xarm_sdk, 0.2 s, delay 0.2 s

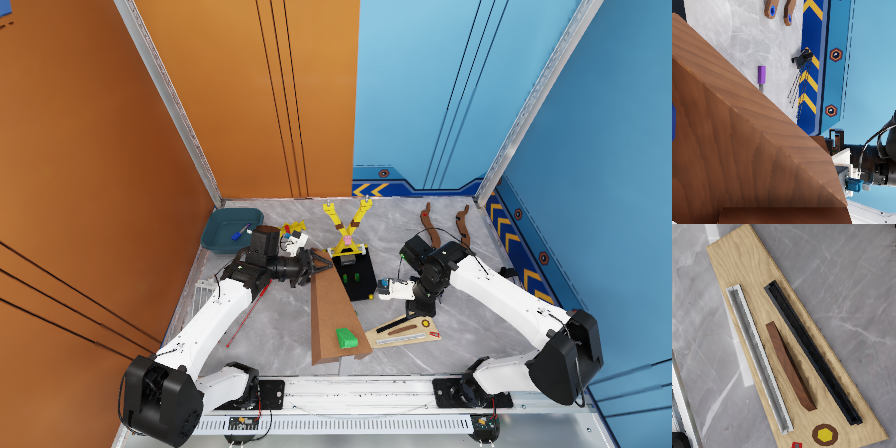R 177 -145 134, -9 19 -98, 97 -20 -13, 25. L 257 84 233, 22 -88 -41, 5 -41 91, 33. Camera -129 51 876, 64 1 -76, 0 -100 -1
right.set_servo_cartesian([176.5, -144.8, 133.8, -172.5, -9.8, 76.9])
right.set_gripper_position(224)
left.set_servo_cartesian([257.1, 84.3, 233.4, 114.5, -2.8, 12.7])
left.set_gripper_position(299)

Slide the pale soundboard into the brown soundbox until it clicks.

right.set_servo_cartesian([173.4, -154.4, 114.3, -179.1, -2.1, 97.2])
right.set_gripper_position(217)
left.set_servo_cartesian([251.7, 93.9, 205.4, 121.2, 21.6, 19.0])
left.set_gripper_position(0)
